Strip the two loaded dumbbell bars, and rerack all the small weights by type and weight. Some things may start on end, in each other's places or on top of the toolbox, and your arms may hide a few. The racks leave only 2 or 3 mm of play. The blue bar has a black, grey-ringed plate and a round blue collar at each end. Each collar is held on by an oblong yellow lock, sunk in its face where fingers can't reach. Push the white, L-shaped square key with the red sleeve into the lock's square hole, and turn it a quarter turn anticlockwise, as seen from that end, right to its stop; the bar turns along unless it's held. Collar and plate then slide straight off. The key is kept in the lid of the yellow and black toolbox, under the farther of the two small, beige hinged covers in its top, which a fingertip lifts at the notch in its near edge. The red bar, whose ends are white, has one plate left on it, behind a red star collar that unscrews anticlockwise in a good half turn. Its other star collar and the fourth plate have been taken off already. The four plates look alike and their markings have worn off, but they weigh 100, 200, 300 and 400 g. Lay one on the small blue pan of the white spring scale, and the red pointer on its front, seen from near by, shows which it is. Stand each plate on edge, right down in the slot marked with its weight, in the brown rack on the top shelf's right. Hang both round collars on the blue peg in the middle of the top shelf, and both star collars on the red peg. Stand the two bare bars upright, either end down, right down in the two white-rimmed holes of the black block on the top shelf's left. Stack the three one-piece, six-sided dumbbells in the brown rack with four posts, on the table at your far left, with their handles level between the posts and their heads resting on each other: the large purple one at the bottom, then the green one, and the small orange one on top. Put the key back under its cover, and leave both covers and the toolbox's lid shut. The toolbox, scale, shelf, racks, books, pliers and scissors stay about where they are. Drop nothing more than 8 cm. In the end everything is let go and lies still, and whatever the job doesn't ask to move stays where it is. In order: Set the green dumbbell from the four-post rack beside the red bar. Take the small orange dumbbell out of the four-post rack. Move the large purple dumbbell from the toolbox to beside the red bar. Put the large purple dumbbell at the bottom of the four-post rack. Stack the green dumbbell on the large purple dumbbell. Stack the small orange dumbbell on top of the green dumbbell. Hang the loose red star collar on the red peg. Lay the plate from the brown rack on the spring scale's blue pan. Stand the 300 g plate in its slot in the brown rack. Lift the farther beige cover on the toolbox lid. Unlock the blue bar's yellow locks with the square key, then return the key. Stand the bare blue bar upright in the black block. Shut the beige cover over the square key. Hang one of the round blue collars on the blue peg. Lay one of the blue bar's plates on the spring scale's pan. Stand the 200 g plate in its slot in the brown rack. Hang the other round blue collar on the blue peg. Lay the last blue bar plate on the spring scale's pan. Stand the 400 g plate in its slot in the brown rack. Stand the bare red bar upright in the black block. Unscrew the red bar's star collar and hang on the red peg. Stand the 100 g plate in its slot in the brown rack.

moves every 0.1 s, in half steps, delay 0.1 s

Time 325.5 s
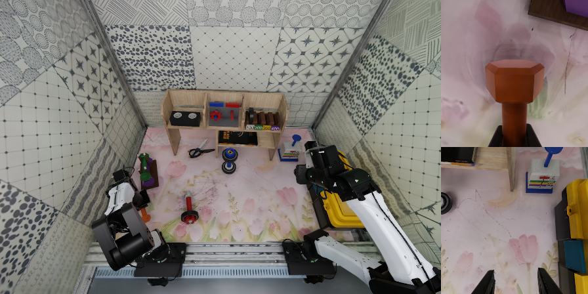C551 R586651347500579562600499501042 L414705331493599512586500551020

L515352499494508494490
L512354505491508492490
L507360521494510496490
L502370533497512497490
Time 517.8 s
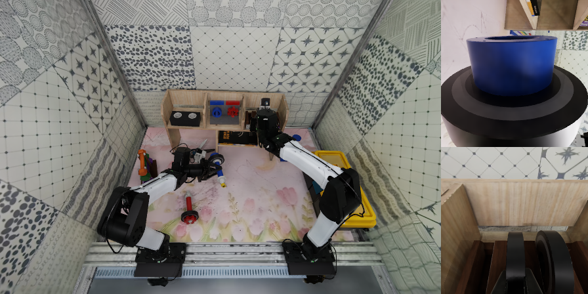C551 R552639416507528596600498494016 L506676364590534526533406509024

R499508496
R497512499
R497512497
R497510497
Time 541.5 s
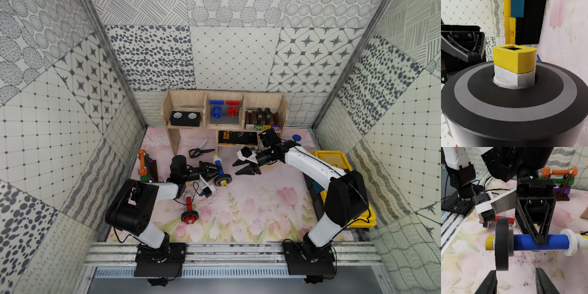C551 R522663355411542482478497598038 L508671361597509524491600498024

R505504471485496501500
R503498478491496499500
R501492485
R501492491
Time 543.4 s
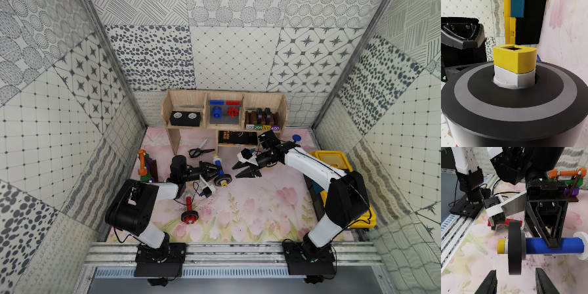C551 R521663352411540477475500597038 L508671361597509524491600498024

R476530491
R480532498498504494500
R484530503498504494500
R487530504498506492500
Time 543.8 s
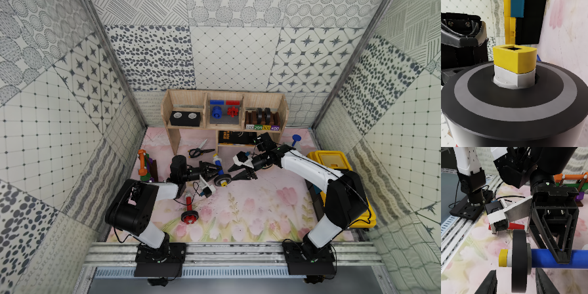C551 R517664349411539476473499596038 L508671361597509524491600498024

R487536504496506493500
R491540505493506492500
R490534503496506493500
R490528503498506494500
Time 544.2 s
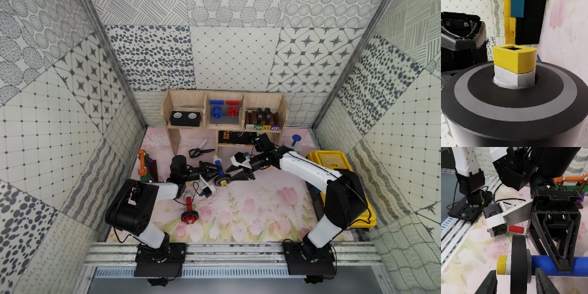C551 R515664349411539476473498596038 L508671361597509524491600498024

R494528502498506492500
R497526505498506492500
R502526506498506492500
R502524506498506494500
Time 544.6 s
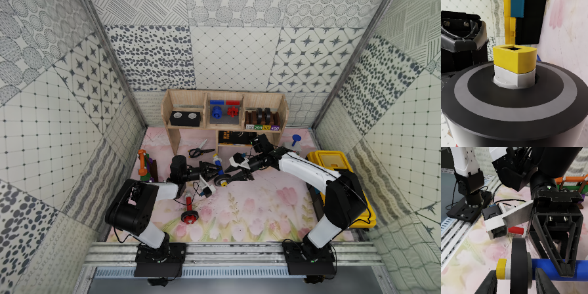C551 R514665349411540476473498596038 L508671361597509524491600498024

R502524506496504495500
R502524506496504495500
R501522504496504495500
R501518504496504495500
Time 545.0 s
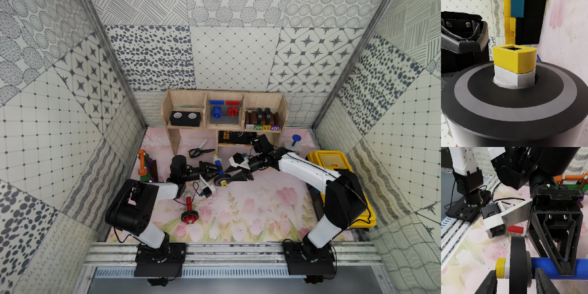C551 R514666349411540477474499597038 L508671361597509524491600498024

R501514504
R499508503
R499506503
R500506500
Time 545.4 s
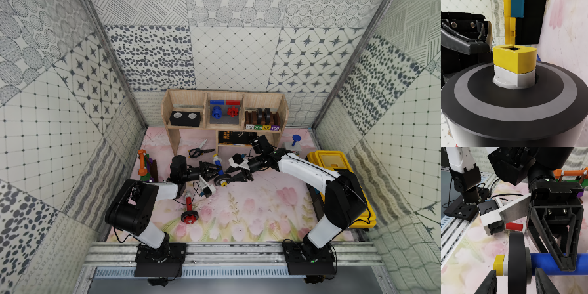C551 R514667349412541478476500597038 L508671361597509524491600498024

R500506500
hold
hold
R499498498501498502462
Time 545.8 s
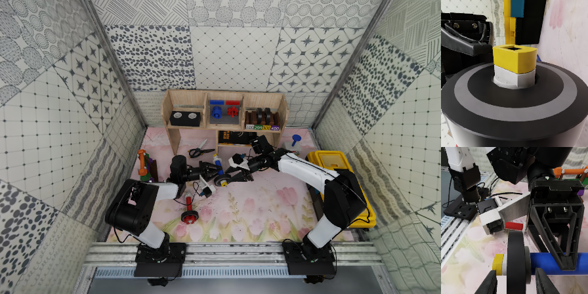C551 R514668349412542478476500597038 L508671361597509524491600498024

R499494496501498504462
R498476488503494510484 L499506503498500501490
R495456478506492517485 L497514503497498503490
R499452465506490517485 L496518506495496504490
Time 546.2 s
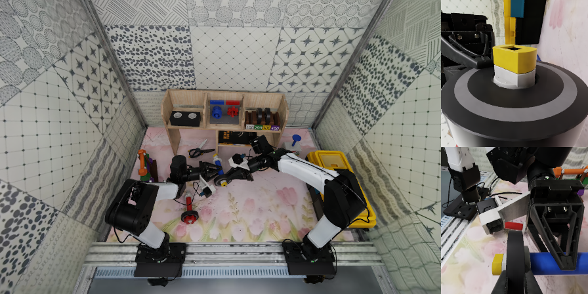C551 R514668349412541478476500597016 L508671361597509524491600498024

R501448451506490519490 L496524506493494504490
R503450438506490517490 L496524506491494505490
R505452437505490515490 L496524506491494505490
R502450449507492515490 L496524506491494505490
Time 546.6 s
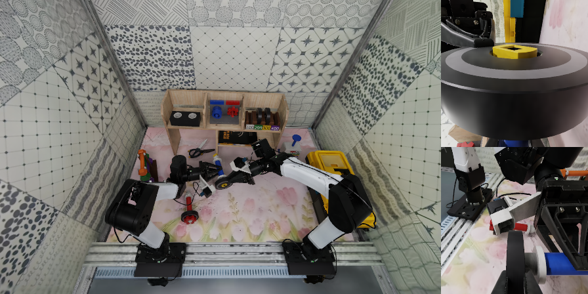C551 R515668343411540477475500597016 L508671361597509523491600499024

R500454460507492515490 L496524506491494505490
R498458467506492513490 L496524506491494505490
R497454472507494515490 L496526506491496505490
R497448478510494518490 L497524503491496505490
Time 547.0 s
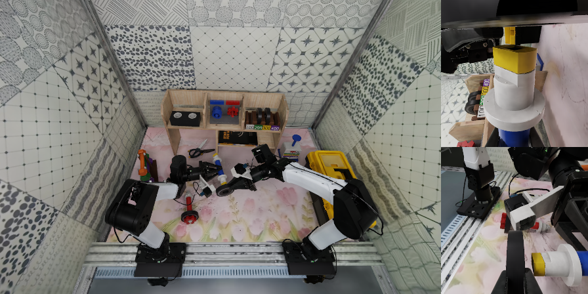C551 R516671338413542474474505596016 L508671362596509525490600499024

R497444478511494520490 L496524501491498505490
R495438478513494521490 L498522501493498504490
R495436478515494520490 L497516499494500502490
R493432484515494520490 L497512499
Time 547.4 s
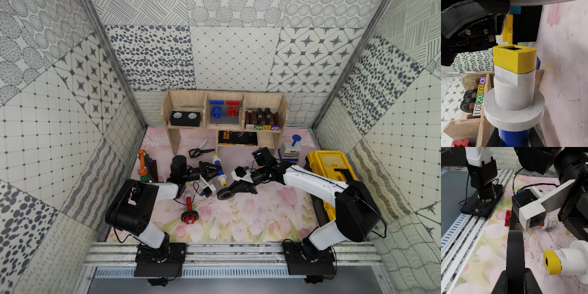C551 R517672335413543474475507596016 L508673362596511526489599496024

R492432490515492520490 L499510498
R492436494515492520490 L501508497
R492438496515494520490 L501506497
R492438496515494520490 L501502496
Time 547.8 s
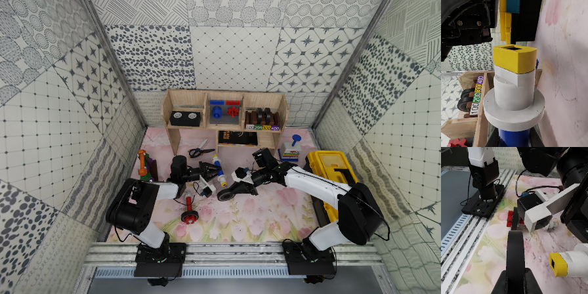C551 R517672335413543474474506596016 L508674362596512526489599495024

R492438496515492520490 L501500496
R492442496513492519490
R492454496509494516490
R492464496507494515490
